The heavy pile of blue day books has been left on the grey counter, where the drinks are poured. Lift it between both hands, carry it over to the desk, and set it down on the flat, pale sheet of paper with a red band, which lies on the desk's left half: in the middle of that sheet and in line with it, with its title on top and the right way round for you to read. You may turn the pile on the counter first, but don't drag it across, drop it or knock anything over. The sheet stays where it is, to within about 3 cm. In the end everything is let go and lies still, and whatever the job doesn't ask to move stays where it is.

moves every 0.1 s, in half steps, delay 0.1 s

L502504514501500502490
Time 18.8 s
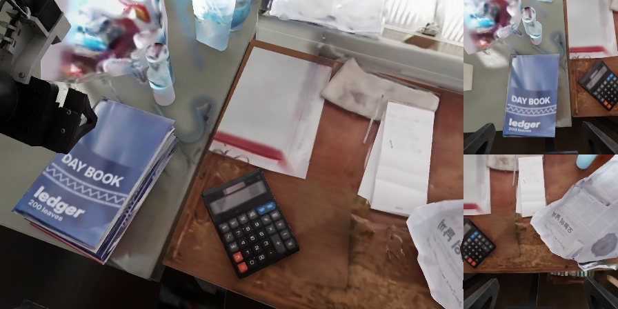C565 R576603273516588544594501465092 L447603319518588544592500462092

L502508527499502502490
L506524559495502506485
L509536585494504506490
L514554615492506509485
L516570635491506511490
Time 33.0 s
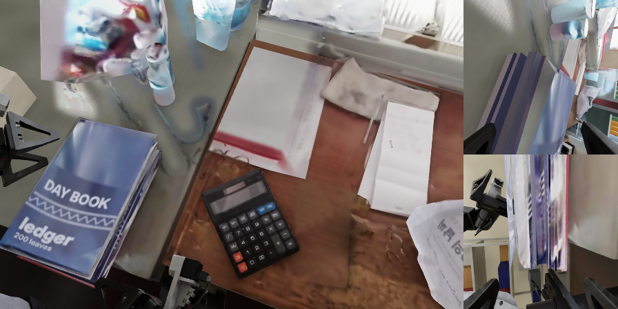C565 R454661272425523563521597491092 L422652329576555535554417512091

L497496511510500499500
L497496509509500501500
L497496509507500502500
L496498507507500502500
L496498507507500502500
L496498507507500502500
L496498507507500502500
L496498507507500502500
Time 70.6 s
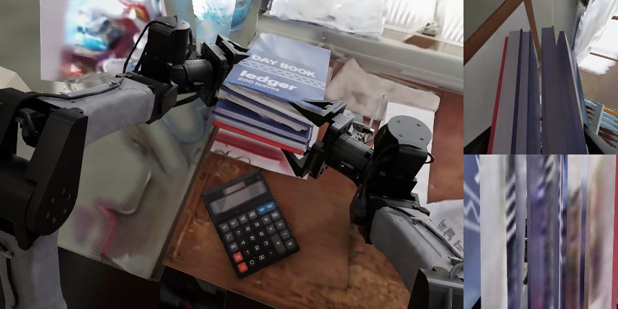C565 R523639336425514564481589458078 L510652371582541540527411538079

R502378493545500484490 L509326510547502483490
R502378493545500484490 L509326510547502483490
R502378493545500484490 L509326510547502483490
R502378493545500484490 L509326510547502483490
R502378493547500483490 L509328510547502483490
R503386495545500484490 L509338510545502484490
R503404495540500486490 L509360510541502485490
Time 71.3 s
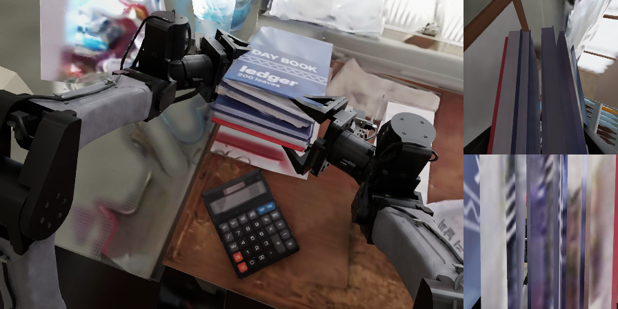C565 R523634336425512565482591462078 L510646371582539542525410534079

R502426493534498488490 L508388506534502488490
R502440493528500489490 L507410502530502489490
R502444493526498490490 L507416502528502489490
R502444493526498490490 L507416502528502489490
R502444493526498490490 L507416502528502489490
R502444493526498490490 L507416502528502489490
R502444493526500490490 L507416502528502489490
R500446492526498490490 L507418502528502489490
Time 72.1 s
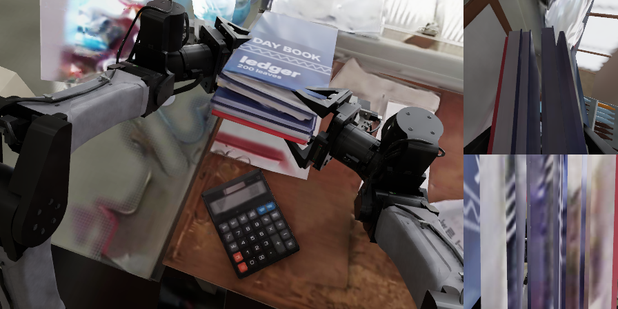C565 R524630337425510565483593466078 L511641372583536543524408530079

R500452494525498492490 L505424503526502490490
R501462496523498493490 L505440503522502491490
R499474496517498495490 L505458503517502493490
R499480496513498496490 L505468503515502495490
R499482496513498496490 L504468501513502496490
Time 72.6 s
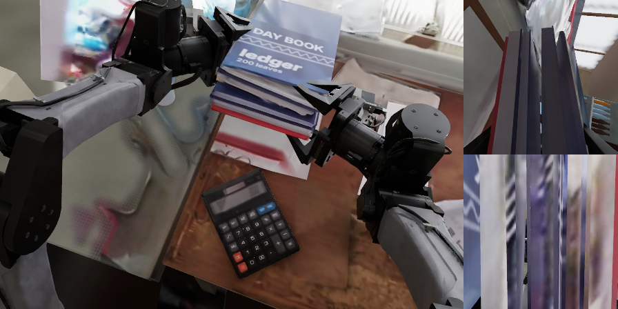C565 R524625336425508566485595471078 L511635373583531545522406525079

R501482496513498496490 L506468500513504496490
R499482496513498496490 L504468501513502496490
R499482496513498496490 L504468501513502496490
R499482496513498496490 L504468501513502496490
R501482496513498496490 L504468501513502496490
R501482496513498496490 L506468500513504496490
R499482496513498496490 L504468501513502496490
R499482496513498496490 L505470503513502496490
R501486502513498496490 L509474508515502495490
R505492509515498495490 L510478514515502495490
R510504518515498495490 L516490524515502495490
R513518528517498495490 L521502535517502495490
R513538529515498495490 L522522537515502495490
R513562529511498496490 L521550535513502496490
R508584520505498496490 L520582525505504496490
R507596515 L516602518
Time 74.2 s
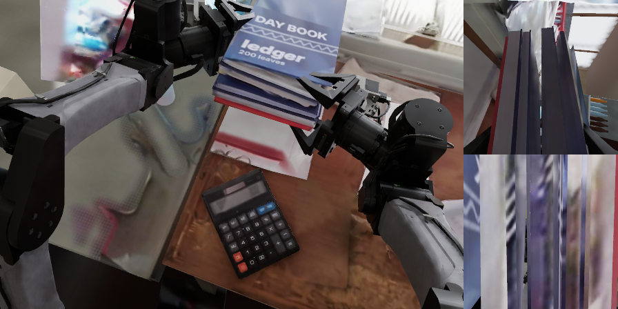C565 R525624340425504566488597479078 L512631376584526549520403517079

R503596510 L514602512
R501590504 L512596507
R500586500 L509592503501504496490
R499586498501498496490 L508592500
R499588496 L508596498498504494490
